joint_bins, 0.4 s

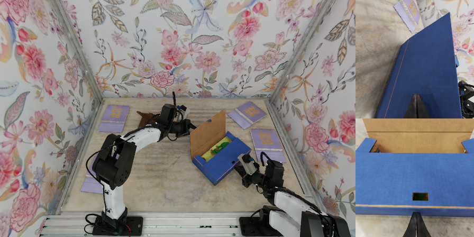R joints -8 58 5 13 -40 -29, 240 -228 49, 66 56 -50, 64 -77 0, 0. L joints -27 109 73 -1 43 -40, 386 -30 162, 21 -88 -44, -31 -48 82, 0. Camera -136 65 878, 64 -1 -77, 0 -100 1

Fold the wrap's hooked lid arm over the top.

123 116 131 111 124 122 0 101 121 122 136 105 111 0
